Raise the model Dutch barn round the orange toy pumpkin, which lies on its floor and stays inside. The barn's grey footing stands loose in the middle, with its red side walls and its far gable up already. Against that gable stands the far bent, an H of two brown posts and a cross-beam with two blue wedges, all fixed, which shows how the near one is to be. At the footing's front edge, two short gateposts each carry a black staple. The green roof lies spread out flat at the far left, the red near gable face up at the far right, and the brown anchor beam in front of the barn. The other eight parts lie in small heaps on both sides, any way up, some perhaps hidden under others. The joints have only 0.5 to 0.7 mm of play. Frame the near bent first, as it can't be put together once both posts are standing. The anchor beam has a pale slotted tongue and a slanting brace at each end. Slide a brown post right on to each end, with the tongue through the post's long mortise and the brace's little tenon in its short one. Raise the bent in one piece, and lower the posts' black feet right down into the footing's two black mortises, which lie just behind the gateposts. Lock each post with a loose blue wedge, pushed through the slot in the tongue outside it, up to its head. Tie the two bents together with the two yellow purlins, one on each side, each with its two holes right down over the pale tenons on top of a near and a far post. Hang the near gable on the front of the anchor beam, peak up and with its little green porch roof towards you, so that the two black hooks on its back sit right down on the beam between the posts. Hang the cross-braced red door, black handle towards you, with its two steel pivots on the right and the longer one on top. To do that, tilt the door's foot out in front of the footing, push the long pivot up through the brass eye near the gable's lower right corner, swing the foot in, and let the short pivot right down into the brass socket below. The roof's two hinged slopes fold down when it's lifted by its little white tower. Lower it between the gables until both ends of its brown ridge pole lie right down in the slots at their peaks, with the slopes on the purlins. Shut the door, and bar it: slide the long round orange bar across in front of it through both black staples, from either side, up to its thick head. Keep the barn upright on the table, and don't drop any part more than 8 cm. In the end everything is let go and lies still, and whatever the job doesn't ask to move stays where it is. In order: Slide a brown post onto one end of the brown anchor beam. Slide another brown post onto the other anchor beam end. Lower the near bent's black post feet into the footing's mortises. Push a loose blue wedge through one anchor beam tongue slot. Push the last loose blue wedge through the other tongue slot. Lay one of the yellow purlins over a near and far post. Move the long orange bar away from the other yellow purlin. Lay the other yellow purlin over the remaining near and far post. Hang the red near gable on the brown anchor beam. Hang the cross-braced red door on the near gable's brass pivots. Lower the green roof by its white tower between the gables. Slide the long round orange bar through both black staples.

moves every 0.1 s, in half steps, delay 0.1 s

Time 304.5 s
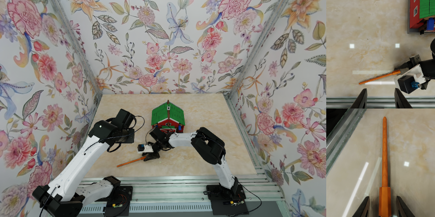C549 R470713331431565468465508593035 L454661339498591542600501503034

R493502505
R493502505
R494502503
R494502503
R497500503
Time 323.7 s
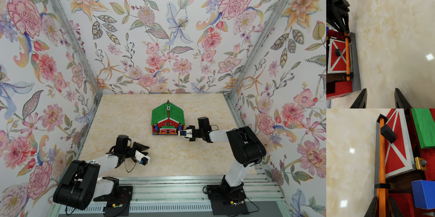C549 R530706372424557531498450586017 L477706340577553536478575437034

R511498491499500501507
R511500491
R516498485497498500505
R520496478494496500500
R531486469494496500500
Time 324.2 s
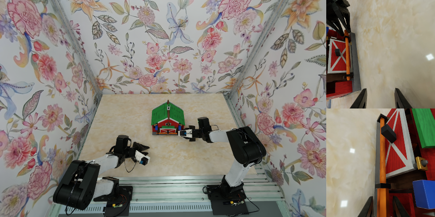C549 R530707372424557531498450587026 L477706340577553536478575437034

R541474464493496502500
R546450464495500506500
R546438464495504509500
R539432465494514516500
R531434469491522522500
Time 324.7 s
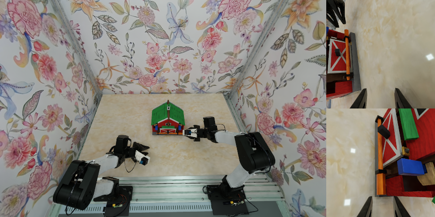C549 R537700370425557533502452588027 L477706340577553536478575437034

R517446467484530529500
R506456470483536533500
R504462471482540535500
R506462476483542533500
R507460477483544533500
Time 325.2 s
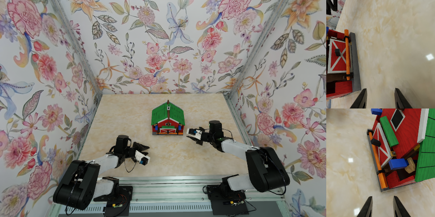C549 R539693363424549543526463589027 L477706340577553536478575437034

R513462477482546532500
R514466475483546531500
R517470472483546531500
R516476474484544529500
R517478475486540525500
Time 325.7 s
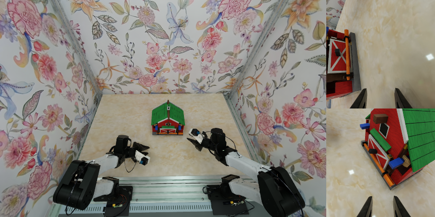C549 R540688356428542556553479583027 L477706340577553536478575437035

R515480481488534522500
R516484482491530519500
R515494484489526515500
R515498484489522512500
R516498488492522509500
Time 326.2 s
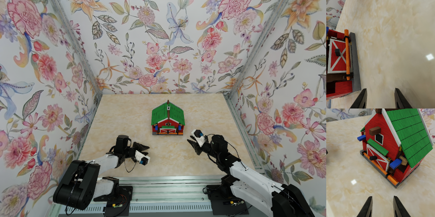C549 R539683351432536564566492574027 L477706340577553536478575437035

R518500489492520509500
R516502488493518507500
R517504491493518507500
R511500488496514507500
R506496487500510506500
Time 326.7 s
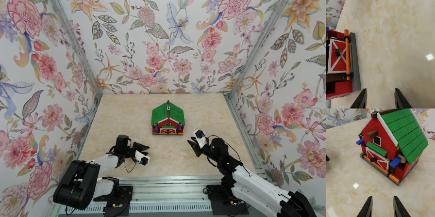C549 R539681348436535568572499569027 L477706340577553536478575437035

R507498493502506504500
R510502498501506501500
R513506501
R513506501
R511504499
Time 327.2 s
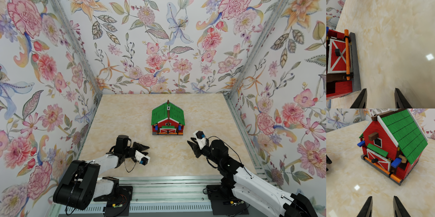C549 R539680347436534569574501568027 L477706340577553536478575437035

R510504501
R508502500
R506500503
R504498501
hold
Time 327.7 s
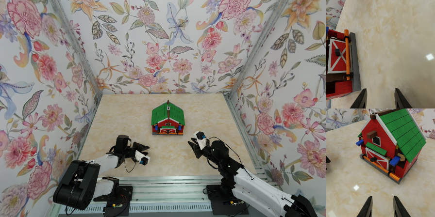C549 R540681346437534570575500567027 L477706340577553536478575437035

hold
hold
hold
hold
hold
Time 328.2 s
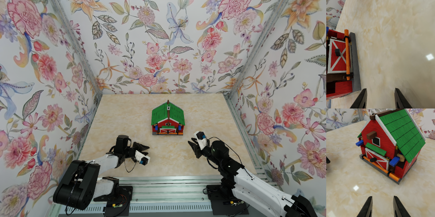C549 R540680346437533570575500566027 L477706340577553536478575437035

hold
hold
hold
hold
hold
